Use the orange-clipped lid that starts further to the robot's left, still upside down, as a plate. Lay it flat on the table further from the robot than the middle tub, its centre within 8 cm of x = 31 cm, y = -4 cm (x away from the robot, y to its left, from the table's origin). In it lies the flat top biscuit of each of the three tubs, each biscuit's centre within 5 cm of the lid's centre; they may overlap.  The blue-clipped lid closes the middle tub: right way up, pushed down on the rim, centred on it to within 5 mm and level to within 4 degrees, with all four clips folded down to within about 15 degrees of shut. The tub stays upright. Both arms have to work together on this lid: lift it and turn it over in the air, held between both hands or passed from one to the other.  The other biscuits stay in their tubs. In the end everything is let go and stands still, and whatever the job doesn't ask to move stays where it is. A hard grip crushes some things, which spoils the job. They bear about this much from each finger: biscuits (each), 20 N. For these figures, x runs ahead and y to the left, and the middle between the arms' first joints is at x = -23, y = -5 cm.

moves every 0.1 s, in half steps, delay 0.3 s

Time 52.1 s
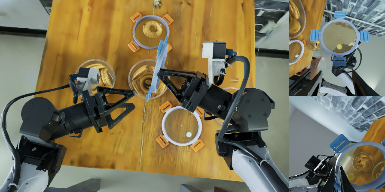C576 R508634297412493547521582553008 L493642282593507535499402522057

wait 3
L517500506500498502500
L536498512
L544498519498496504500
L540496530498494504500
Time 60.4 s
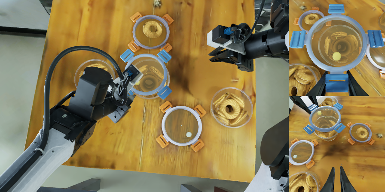C576 R543660317429570503503499600009 L487675297549575545567501426035

hold
L504510498498500502490
L508518497
L506518497
L504518496496498502490
L504516496
L506514497496498500490
L504516498
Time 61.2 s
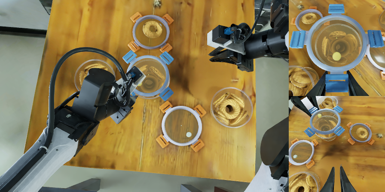C576 R543660317429570503503499600009 L489677296548575544566501425035

L502516498
L500514498
L498514498
L500508500498496500514
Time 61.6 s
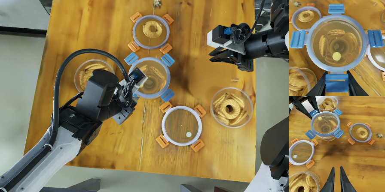C576 R543660317429570503503499600009 L490679296548576544566501425035

L500506500498496500509
L498502500498498500505
L496504498
L496504498
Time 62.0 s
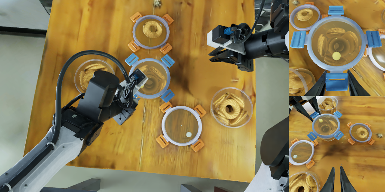C576 R543660317429570503503499600009 L490681296548576544566501425042

L496502500
L496502500
L496502500
hold
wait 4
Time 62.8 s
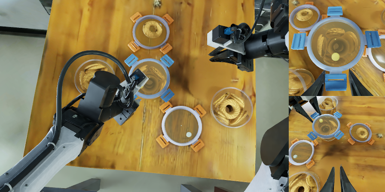C576 R543660317429570503503499600009 L490681296548576543566501425044

hold
L496478498
L492458497500498500500
L505436511
L524410533513500492500
L545420557515500490500
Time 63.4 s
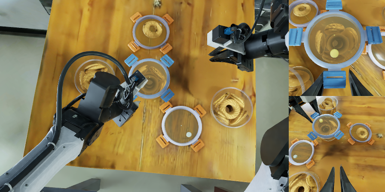C576 R543660317429570503503499600009 L489683293546580540567499425044

L556440568513500492500
L549466555509500495500
L550484549
L553482554
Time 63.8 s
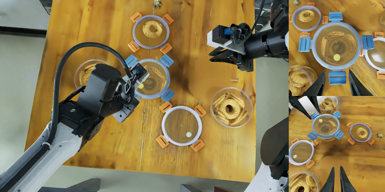C576 R543660317429570503503499600009 L491675298546579541567499426044

L548490549507500495500
L532502535507500495500
L518508518506500497500
L513514509
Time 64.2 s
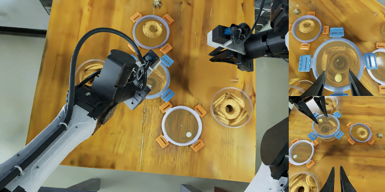C576 R543660317429570503503499600009 L497675304546579541567499426044

L507516505
L502518502
L500520498
L500520496
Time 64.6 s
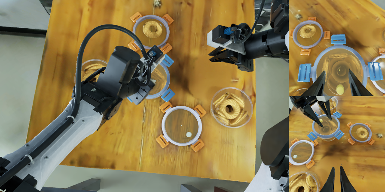C576 R543660317429570503503499600009 L500676308548576544568500426044

L500520496
L499520494
R483506508500500504500 L499496494
R465512514501500506500 L499470494
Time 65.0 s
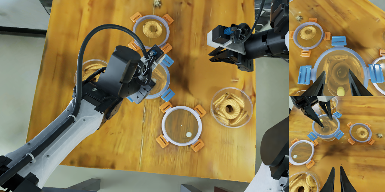C576 R543660317429570503503499600009 L501676309548576544568501426044

R442522523499500510500 L486460482498500500492
R420532523498500514500 L477450473504502498492
R425538515492500515500 L475450473507502495500
R432544508485502514500 L463450462511504493485
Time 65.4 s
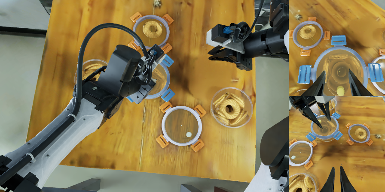C576 R541660319429570505503496600009 L500676308547577543568500426042

R439546511485504514500 L450456453513504490485
R435554514484504514500 L441460444513506490493
R450554502481502512500 L466462464513508490500
R459554495481502510500 L467462462513508490488
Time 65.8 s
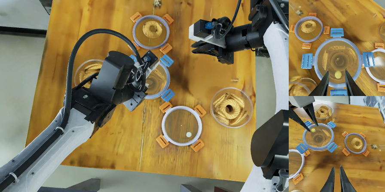C576 R530661324425566508502491600009 L495673302546578542568500427026

R467554494485502508500 L458468452511510491488
R467556494485502506500 L452466447513508490493
R468562486485502506500 L465470460513510490500
R473566479484502504500 L478480466511510493500
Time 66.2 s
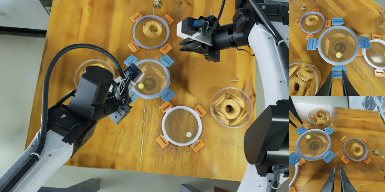C576 R524663326423563507503492600009 L488671295548576544568500427017

R481558478484502504500 L496498482507510495500
R488538483488500501500 L509506495505510495500
R491526489490500501500 L517506506505508495500
R491524489492500503500 L517506506505506495500
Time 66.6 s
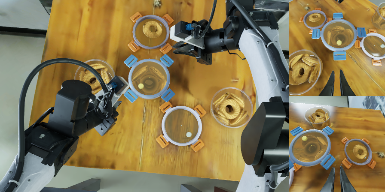C576 R520669326421561507504494600009 L480670288550573546567500426009

R491524489492500503500 L514504502504506498500
R491524489492500501500 L514502502504506498500
R493518491494498501500 L515502504504506498500
R495514495 L517502506505504495500
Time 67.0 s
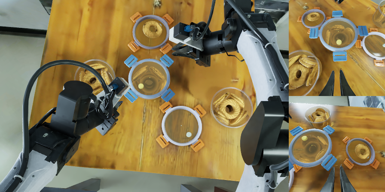C576 R519671325421561506504495600009 L481673289551572546567500425009

R500514498 L517504504506504497500
R500514498 L514502500
R500510498 L510496499
R500504498 L506492501
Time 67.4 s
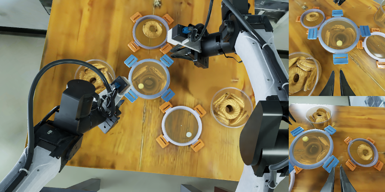C576 R518672324421561505504497600009 L482675291552572546566501425009

L506490501
L506490501
L504490502
L504490500
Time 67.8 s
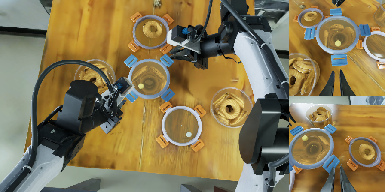C576 R518673324421561504504499600009 L483676291552572546566501424009

L502492500
L502492500
L502490500
L502490500
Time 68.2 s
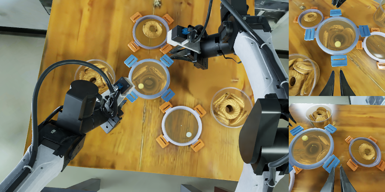C576 R518673324421561504504499600009 L483676291552572546565501424009

L500494500
L500498500
hold
hold
R498504498 L508506501
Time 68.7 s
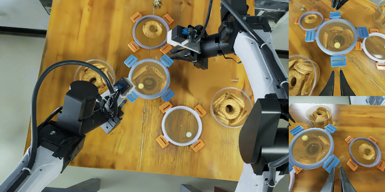C576 R518673324421561504504499600009 L484675291553571547565501424009

R493508495 L514512500
R496514496 L514520502
R496516498 L509532505494498501500
R498514500 L507536507492498503500
R498516498 L507538507492498503500
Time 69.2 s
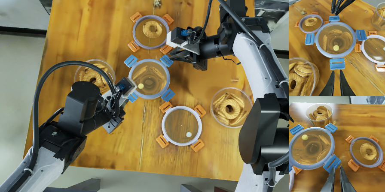C576 R518675323421561503503499600009 L486674291554569548564502424009

R496516496 L507534507494500503500
R491516495 L507532507
R491514493 L507530505
R489510491 L507530505
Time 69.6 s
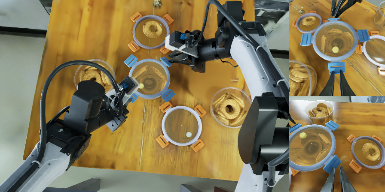C576 R517677323421561504503498600009 L487677292554569548565502424009

R491506491 L507526505
R491500493 L505522505
R491496491 L505516505
R491492491 L505512507
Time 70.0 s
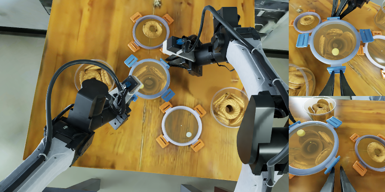C576 R516681321421561503502498600009 L488680294555569547565501424009

R491488491 L505510507
R489484493 L507508507
R498482504 L498506502
R510482513500502500500 L490506497
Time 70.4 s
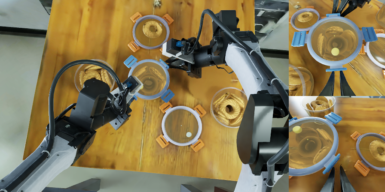C576 R516684321421561504504498600009 L488682294554571546565501424009

R517480524 L482506488
R524480535 L478502480
R522478534 L480490484
R524472529506502501500 L485480492
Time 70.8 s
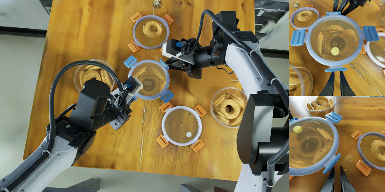C576 R516684320421561503504500600009 L488683293553571546565500424009

R521456526506504501500 L491468495
R519444524506504501500 L494456499
R510434515506504501500 L505440511
R501426510508502501500 L517420526508502497500
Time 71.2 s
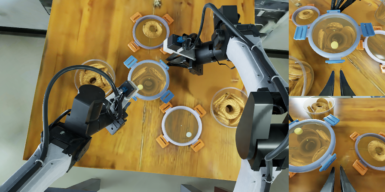C576 R517682322421561501502501600009 L486681290553571546565500424009

R512432482510512497500 L515430545510514497500
R520432461513520494500 L506452554508526499500
R524436451509522493500 L504472548506530501500
R530448442503526492500 L505486542504536504500
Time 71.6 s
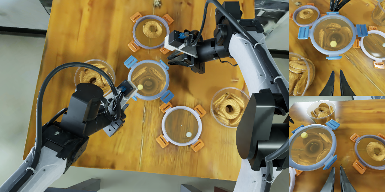C576 R517678321421561500503504600009 L485676289552573544565499424009

R533466438499528490500 L507484540504540502500
R536476431497530488500 L507480545506542501500
R539472435498532486500 L507480545508544501500
R541470435500534486500 L509480545508544499500
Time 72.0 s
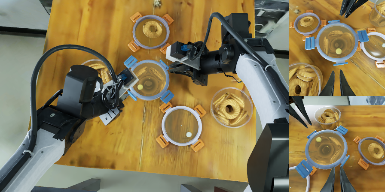C576 R517671313421561507508499600009 L485673294555574539558500418009

R539472437501534488500 L507480545510544499500
R539474437501534488500 L506482552508548499500
R539478437499534488500 L505482558508554499500
R530490460499530488500 L503482564510558499500
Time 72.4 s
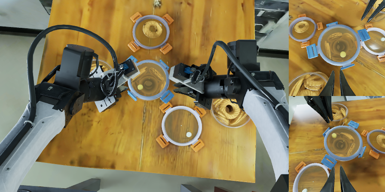C576 R520669297426565515520500598009 L485672301559576525540499409009

R518500486501524490500 L504482566514560496500
R505518511499518492500 L504482568516560496500
R497530523499514494500 L502484568515560494500
R489530525500510496500 L500486568513560494500
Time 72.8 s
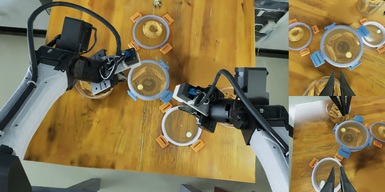C576 R523667286430568523531500595009 L484671308561579507518495402009

R488536521495510495500 L497490565513556494500
R496528515493508495500 L498496553515542492500
R503514510495508495500 L501502544515538492500
R509504509500508496500 L504506534509534495500
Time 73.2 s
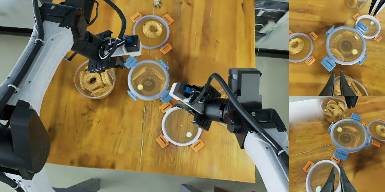C576 R521671289432568527535498594009 L485669316559580489490493401009

R507500509502508496500 L504510532509528495500
R507500509502506496500 L502520518507518495500
R507500507500506496500 L503522508504510496500
R507498507502506496500 L504522502502506498500
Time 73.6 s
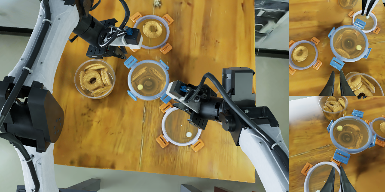C576 R520674289432569526535500594009 L485668322557580481472497404009

R505496505 L504526500
R503496506 L503530494
R500494502 L505522493
R500494502 L503512494
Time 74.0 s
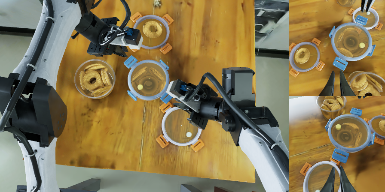C576 R521674290434570527538500593009 L486670324557580481467500405009

R500494502 L505504495
R500494502 L504502498
R500494500 L504502498
R500494500 L504502498
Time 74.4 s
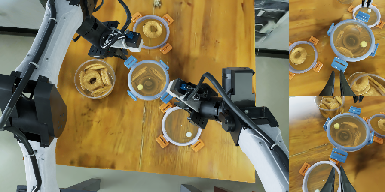C576 R521674290435571528539500592009 L486673323557580480467499406009

L504500498
L504500498
hold
hold
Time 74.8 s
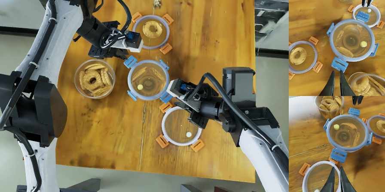C576 R521674290435570528539499592009 L486673323557580480467499406009

hold
R494506497 L504508500
R487514495 L504514502
R484520498 L504522500
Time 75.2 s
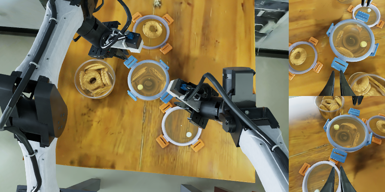C576 R521674291435570529539498592009 L486673323557580479466500406009

R484524502 L502528500
R489528505494502501500 L502528498
R489536505490502499500 L504526496
R490542503488502499500 L505524493
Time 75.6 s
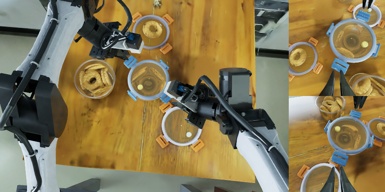C576 R520674291434569529537496593009 L486674323557579480466500406009

R490540503490502499500 L509520491
R491536505492502499500 L511514491
R491534505490502499500 L511510491
R490532503490502497500 L511504491
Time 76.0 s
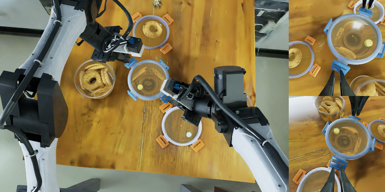C576 R517676293433568530537495593009 L487679322557579479466500406009

R492528503492502497500 L509498493
R493522505494502499500 L509496491
R493518507 L509498491
R493516505 L509498491
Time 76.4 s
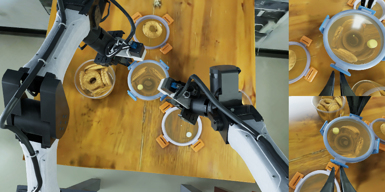C576 R516679294434569529537497593009 L488683321557579479465500406009

R492514503 L511498491
R502514498 L500498498
R509514493 L489498507
R518514484 L482498516
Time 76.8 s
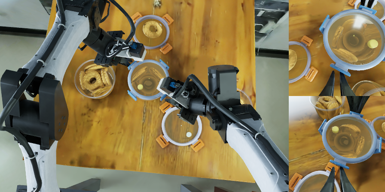C576 R516680294434569529538497592009 L488683321558579480466501406009

R523512475 L475498527
R522498479 L479494529
R516482484 L477488527
R509464491 L482472522
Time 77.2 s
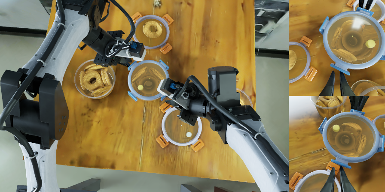C576 R517681293435570528538498593009 L488681321557579478465499406009

R506454497 L486460520
R499440510 L495454513
R491426525506500503500 L501452506
R489436525508500503500 L502464504
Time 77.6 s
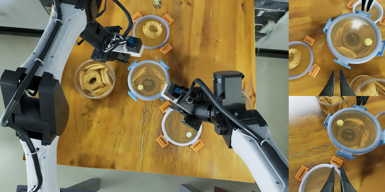C576 R519680289435571526538500593009 L487678323557579477464499407009

R490454521506500503500 L503470506
R493474513 L499474508
R493482511 L499476508
R493484509 L499476508504496500500
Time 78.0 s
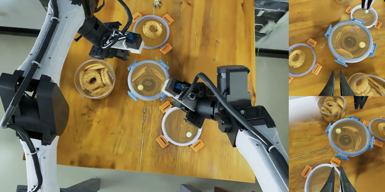C576 R518672291435571528538499593009 L487673322557579477464498407009

R495486509 L499476510504496500500
R495486509 L499476510504496500500
R495486509 L499476510506496499500
R495488509 L499484506
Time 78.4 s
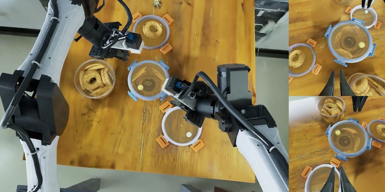C576 R518671291435570528538498593009 L487673322557579477464498407009

R496494504 L498486504
L498488504
L498488504
L498488502
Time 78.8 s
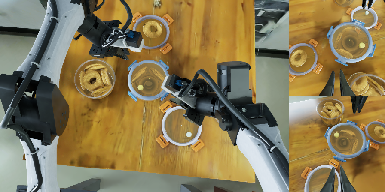C576 R518669292435570529538498592009 L487672323557579478465499406009

L498490502
L498494502
hold
hold
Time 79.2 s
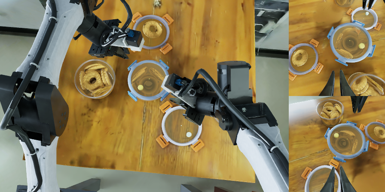C576 R518669292434570529538498592009 L487670323557579479466499406009

hold
hold
hold
hold
hold
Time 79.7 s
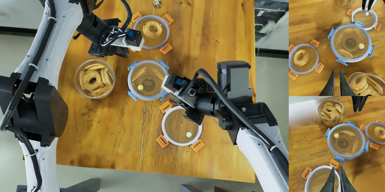C576 R518669292434570528538498593009 L487670323557579479466500406009

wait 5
R519498494494514497500 L475500495501500508500
R539494487489526493500 L448494488504500516500
R568486482482548486507 L404486475509502529514
R594480477480564480507 L365478461513502541514
R614482473475578475511 L342478454514504549520
R623490470470586471508 L335482449514506555514
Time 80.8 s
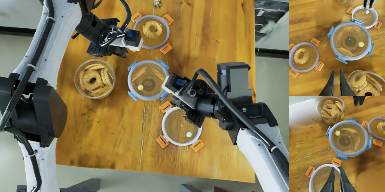C576 R518670291435571526540503591009 L486669323556580480466501406009

R627492469468588471511 L360502452510508549513
R630486475472590469508 L384514457505508544507
R630476479476590469511 L426538470499508530500
R630474479476588467508 L454556481496506521500
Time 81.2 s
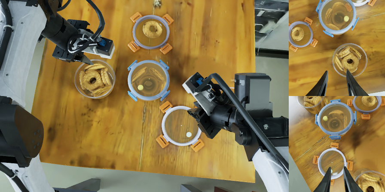C576 R533666283454583532571512570024 L462661318538592490467504406037

R619480480480580468508 L472550483493506513500
R607488482484570470505 L480534482493504509500
R577514487489550477500 L484520486495502507500
R556532494494534483500 L484518488495502505500
